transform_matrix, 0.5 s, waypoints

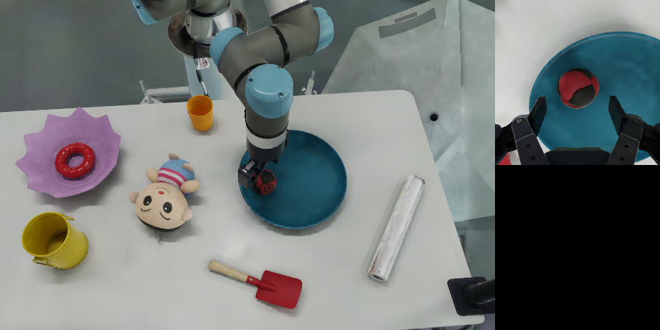R 411 341 72, 0 0 -100, -96 26 0, 78. Camera 792 470 887, -42 -18 -89, -41 91 1
matrix: -0.263 -0.965 0.004 0.411 -0.965 0.263 0.003 0.341 -0.004 -0.003 -1.000 0.072; gripper: 0.078

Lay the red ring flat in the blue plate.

matrix: -0.263 -0.965 0.005 0.411 -0.965 0.263 0.003 0.341 -0.004 -0.004 -1.000 0.145
